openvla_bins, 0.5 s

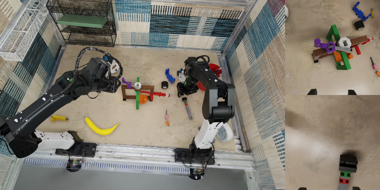R 235 -3 1008, -10 51 86, 95 -19 23, 47. L -123 -55 791, 40 -10 91, 91 18 -38, 33. Camera 946, 2 -49 -87

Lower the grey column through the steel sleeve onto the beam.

134 133 130 129 135 133 136 128 128 128 128 128 128 94
